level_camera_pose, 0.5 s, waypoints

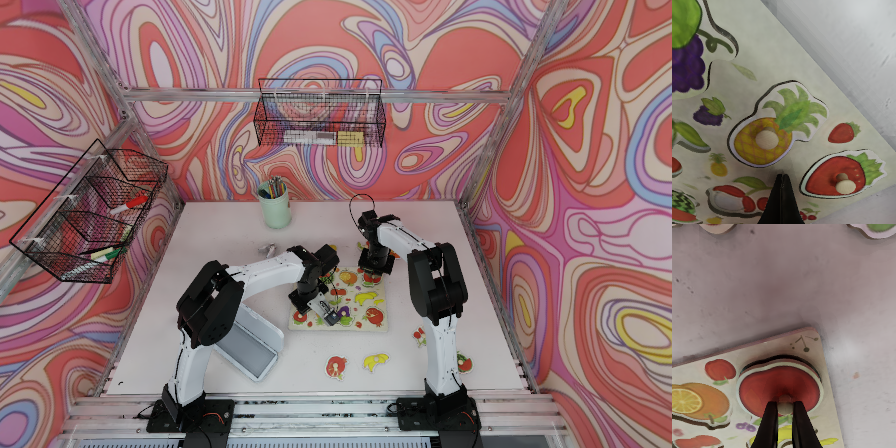R 126 861 514, 0 100 0, 94 0 -33, 12. L -75 871 412, 1 100 1, -75 1 -66, 0. Camera 895, 0 76 65, 100 0 0
R531715378500600500594500467012 L481718353501600501425501434000

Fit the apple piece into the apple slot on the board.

R531717378501600499595499468000 L481719352500600500425500434000
